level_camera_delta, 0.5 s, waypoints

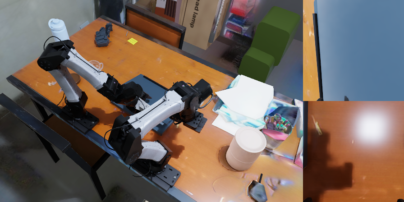R 149 846 569, 16 97 17, 83 -4 -56, 86. L -25 940 757, 61 69 39, -45 71 -55, 60. Camera 1014, 0 77 63, 100 0 0

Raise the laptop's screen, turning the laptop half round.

R500500500500500500501 L520457509499498490499
